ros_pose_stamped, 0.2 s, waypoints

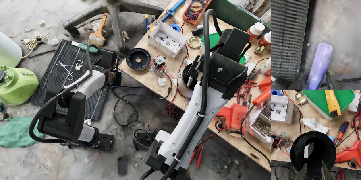R 212 -267 310, 42 -23 -88, -47 -88 1, 22. L 294 64 20, 29 -15 -94, -5 -99 14, 37. Camera -43 -43 842, 33 0 -94, 3 -100 1
right_pose: {position: {x: 0.2125, y: -0.2665, z: 0.3105}, orientation: {x: 0.941, y: -0.233, z: 0.236, w: 0.062}}
right_gripper: {position: 0.0216}
left_pose: {position: {x: 0.2938, y: 0.0636, z: 0.0198}, orientation: {x: 0.986, y: -0.016, z: 0.149, w: 0.073}}
left_gripper: {position: 0.0370}

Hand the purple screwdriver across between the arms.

right_pose: {position: {x: 0.2128, y: -0.2652, z: 0.3149}, orientation: {x: 0.940, y: -0.233, z: 0.243, w: 0.062}}
right_gripper: {position: 0.0220}
left_pose: {position: {x: 0.2899, y: 0.0651, z: 0.0156}, orientation: {x: 0.987, y: -0.015, z: 0.144, w: 0.072}}
left_gripper: {position: 0.0363}
